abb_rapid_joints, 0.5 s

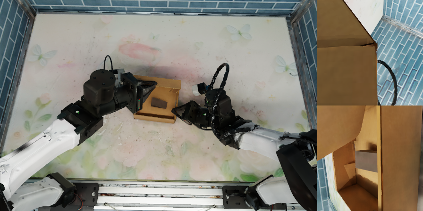R joints 30 91 30 24 -30 60, 279 -48 59, 34 78 -53, -8 -54 -84, 0. L joints -35 76 45 8 19 -103, 308 29 210, 53 -76 -37, 52 -6 86, 2. Camera 0 9 839, 36 0 -93, 2 -100 0
T_ROB_R: MoveAbsJ [30.2,90.9,29.7,23.7,-29.7,59.7], vmax, fine, tool0;
T_ROB_R: g_MoveTo 0.0;
T_ROB_L: MoveAbsJ [-34.7,75.7,45.1,8.0,19.3,-102.8], vmax, fine, tool0;
T_ROB_L: g_MoveTo 2.2;

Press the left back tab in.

T_ROB_L: MoveAbsJ [-30.9,82.5,61.1,-12.8,26.1,-106.8], vmax, fine, tool0;
T_ROB_L: g_MoveTo 0.0;
